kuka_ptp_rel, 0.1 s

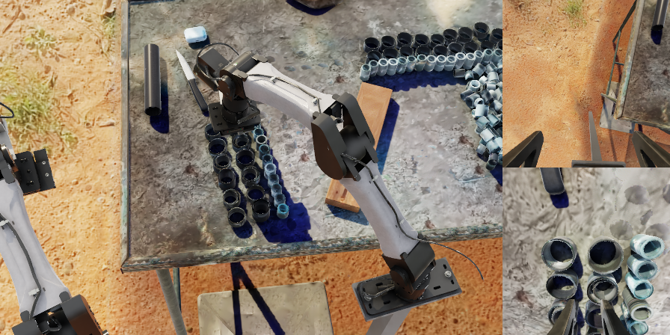R joints 31 136 124 -68 3 31, 434 -61 60, 16 4 -99, -2 -100 -4, 26. L joints 13 78 98 -83 6 10, 281 362 295, 46 1 -89, 3 -100 0, 92. Camera -361 130 1255, 50 -15 -86, -28 -96 0

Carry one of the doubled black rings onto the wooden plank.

R: PTP_REL {A1 -0.14, A2 0.79, A3 -0.08, A4 0.03, A5 0.32, A6 -0.09}
R: GRIP(23.8)
